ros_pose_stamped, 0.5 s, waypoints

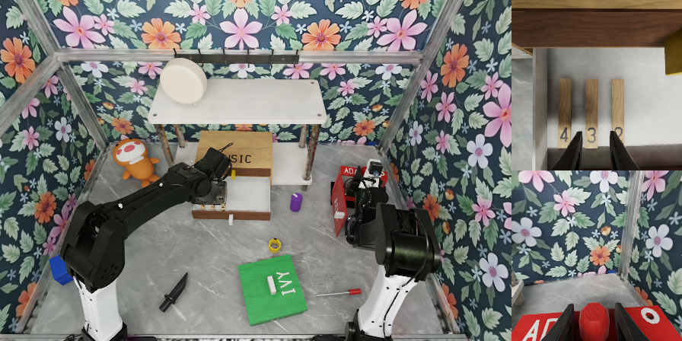R 476 -402 164, 97 -23 1, -23 -97 0, 39. L 406 80 124, 46 -5 -88, -5 -100 3, 28. Camera -130 -44 883, 64 -1 -76, 0 -100 1
right_pose: {position: {x: 0.4764, y: -0.4018, z: 0.1635}, orientation: {x: 0.699, y: -0.082, z: 0.705, w: 0.082}}
right_gripper: {position: 0.0388}
left_pose: {position: {x: 0.4060, y: 0.0805, z: 0.1241}, orientation: {x: 0.971, y: -0.021, z: 0.239, w: 0.019}}
left_gripper: {position: 0.0277}

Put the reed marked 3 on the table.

right_pose: {position: {x: 0.4764, y: -0.4018, z: 0.1636}, orientation: {x: 0.699, y: -0.081, z: 0.705, w: 0.082}}
right_gripper: {position: 0.0397}
left_pose: {position: {x: 0.4067, y: 0.0846, z: 0.0892}, orientation: {x: 0.976, y: -0.023, z: 0.216, w: 0.006}}
left_gripper: {position: 0.0280}
